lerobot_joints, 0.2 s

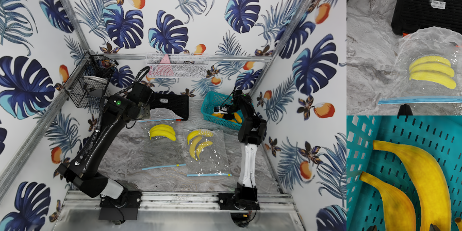R joints -7 148 137 -67 -17 -94, 544 -324 50, 22 27 -94, 98 -5 21, 50. L joints -29 85 107 -80 -22 -30, 316 202 348, 61 9 -78, 14 -99 -1, 0. Camera -122 48 878, 63 -1 -78, 1 -100 2
{"right_j1.pos": -7.3, "right_j2.pos": 147.5, "right_j3.pos": 136.9, "right_j4.pos": -67.3, "right_j5.pos": -17.1, "right_j6.pos": -94.2, "right_grip.pos": 54, "left_j1.pos": -29.5, "left_j2.pos": 84.7, "left_j3.pos": 107.3, "left_j4.pos": -79.6, "left_j5.pos": -22.0, "left_j6.pos": -30.0, "left_grip.pos": 0}

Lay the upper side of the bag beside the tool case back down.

{"right_j1.pos": -7.7, "right_j2.pos": 138.2, "right_j3.pos": 135.0, "right_j4.pos": -68.2, "right_j5.pos": -17.8, "right_j6.pos": -94.4, "right_grip.pos": 60, "left_j1.pos": -29.5, "left_j2.pos": 84.7, "left_j3.pos": 107.3, "left_j4.pos": -79.6, "left_j5.pos": -22.0, "left_j6.pos": -30.0, "left_grip.pos": 0}
